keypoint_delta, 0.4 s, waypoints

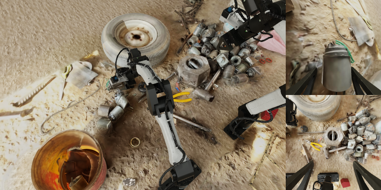R 361 564 620, -27 88 38, 80 -2 60, 94. L -134 866 620, -68 73 0, -43 -40 81, 79. Camera 895, 0 85 53, 100 0 0

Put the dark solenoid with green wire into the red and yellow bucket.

R500500500 L501497501500499498495498506
